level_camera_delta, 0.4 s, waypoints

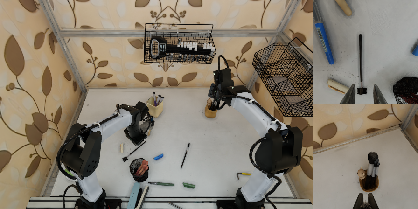R 310 617 622, 23 65 73, 94 5 -34, 7. L -106 778 425, 4 100 2, 69 -2 -73, 25. Camera 857, -1 75 66, 100 1 0

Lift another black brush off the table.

R506508491494502496493 L485502491499500506501
